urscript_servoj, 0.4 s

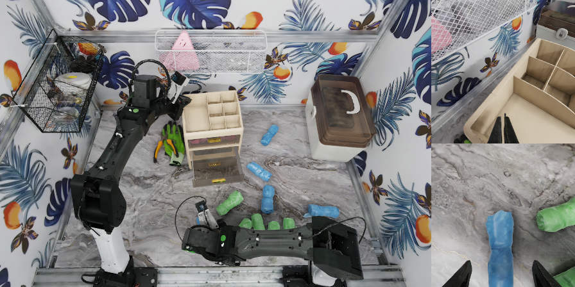R joints 79 99 62 -33 30 50, 151 41 78, 53 20 -82, 39 -92 3, 64. L joints -12 111 105 -23 31 19, 530 113 295, 63 -65 -44, -73 -68 -4, 5. Camera -86 26 944, 56 -1 -83, -1 -100 1
servoj([1.3810, 1.7280, 1.0835, -0.5809, 0.5208, 0.8760]) # right
rq_move(82) # right
servoj([-0.2024, 1.9339, 1.8355, -0.4056, 0.5404, 0.3267]) # left
rq_move(241) # left

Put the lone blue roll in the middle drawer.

servoj([1.3727, 1.8162, 0.9694, -0.3595, 0.5188, 0.8555]) # right
rq_move(83) # right
servoj([-0.2012, 1.9457, 1.8168, -0.4618, 0.5251, 0.3206]) # left
rq_move(240) # left
